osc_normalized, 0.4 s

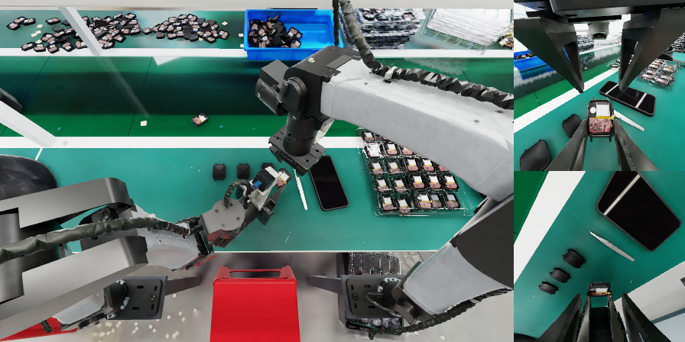R 277 -86 121, -4 -1 -100, -70 -71 3, 52. L 247 -54 83, 69 -69 -21, -71 -71 -1, 36. Camera 57 -2 562, 42 -1 -91, 0 -100 1

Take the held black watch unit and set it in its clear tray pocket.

[-0.004, -0.001, -0.002, -0.003, 0.003, 0.003, -0.13, 0.003, 0.001, -0.002, 0.001, 0.000, 0.005, 1.00]
